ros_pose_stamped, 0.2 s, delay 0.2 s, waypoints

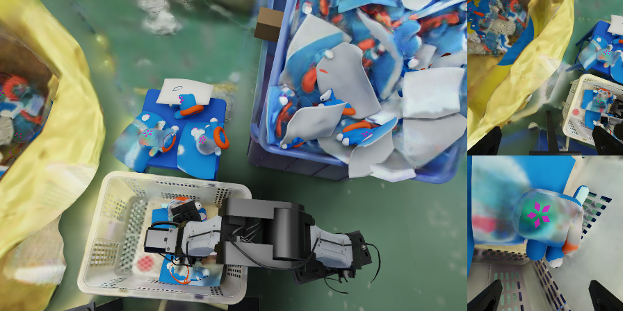R 188 -15 454, 44 -10 -89, 89 19 42, 91. L 274 380 877, 44 0 -90, 3 -100 1, 95. Camera 53 -8 1300, 34 -19 -92, -24 -96 11
right_pose: {position: {x: 0.1878, y: -0.0148, z: 0.4537}, orientation: {x: 0.627, y: 0.744, z: 0.105, w: 0.208}}
right_gripper: {position: 0.0909}
left_pose: {position: {x: 0.2740, y: 0.3804, z: 0.8768}, orientation: {x: 0.973, y: 0.014, z: 0.228, w: 0.001}}
left_gripper: {position: 0.0946}

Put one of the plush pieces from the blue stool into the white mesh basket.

right_pose: {position: {x: 0.1893, y: -0.0166, z: 0.5220}, orientation: {x: 0.715, y: 0.645, z: 0.195, w: 0.187}}
right_gripper: {position: 0.0946}
left_pose: {position: {x: 0.2741, y: 0.3804, z: 0.8769}, orientation: {x: 0.973, y: 0.014, z: 0.229, w: 0.001}}
